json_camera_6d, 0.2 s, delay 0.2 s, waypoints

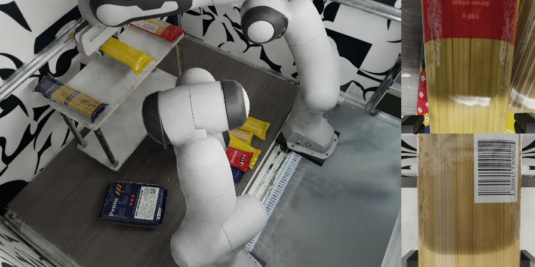R -303 -288 1087, 4 56 83, 52 -72 46, 67. L 56 57 1287, 21 52 83, 36 -83 43, 78. Camera 1177, -2 -53 -84
{"right": {"position": [-0.303, -0.288, 1.087], "rotation": [-0.851, -0.416, 0.320, 0.523, -0.716, 0.462], "gripper": 0.067}, "left": {"position": [0.056, 0.057, 1.287], "rotation": [-0.910, -0.204, 0.360, 0.356, -0.832, 0.427], "gripper": 0.078}}

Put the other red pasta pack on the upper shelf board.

{"right": {"position": [-0.303, -0.264, 1.123], "rotation": [-0.850, -0.405, 0.336, 0.524, -0.714, 0.465], "gripper": 0.059}, "left": {"position": [0.057, 0.064, 1.301], "rotation": [-0.904, -0.215, 0.370, 0.369, -0.829, 0.420], "gripper": 0.078}}
